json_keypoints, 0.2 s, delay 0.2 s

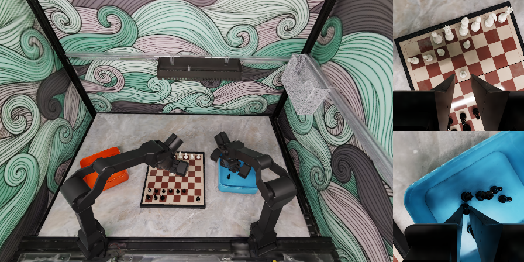R 343 -238 39, 27 -21 -94, -58 -82 2, 7. L 315 51 80, 32 -12 -94, -34 -94 0, 25. Camera -140 -52 867, 65 -2 -76, 0 -100 2
{"right": {"points": [310.5, -213.3, 152.1, 350.5, -227.3, 39.0, 334.6, -249.7, 39.5]}, "left": {"points": [277.4, 65.1, 193.0, 307.9, 30.1, 80.1, 322.9, 72.1, 80.0]}}

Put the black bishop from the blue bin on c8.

{"right": {"points": [263.9, -169.6, 221.5, 306.0, -171.1, 108.7, 301.8, -191.1, 109.3]}, "left": {"points": [275.1, 140.4, 203.5, 314.8, 116.2, 90.6, 316.4, 160.5, 90.4]}}
